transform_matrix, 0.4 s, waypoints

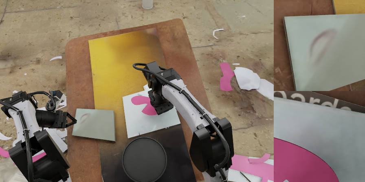R 446 -53 277, 17 -9 -98, -93 -34 -13, 46. L 415 327 257, 23 -57 -79, -28 -82 50, 53. Camera 21 76 1038, 56 -4 -83, -8 -100 0
right matrix: 0.326 -0.930 0.170 0.446 -0.935 -0.344 -0.090 -0.053 0.142 -0.130 -0.981 0.277; gripper: 0.046
left matrix: 0.932 -0.280 0.232 0.415 -0.104 -0.818 -0.566 0.327 0.348 0.503 -0.791 0.257; gripper: 0.053

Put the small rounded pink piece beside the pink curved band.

right matrix: 0.360 -0.919 0.159 0.450 -0.922 -0.377 -0.091 -0.053 0.144 -0.113 -0.983 0.263; gripper: 0.043
left matrix: 0.931 -0.281 0.232 0.415 -0.108 -0.821 -0.561 0.328 0.348 0.497 -0.795 0.257
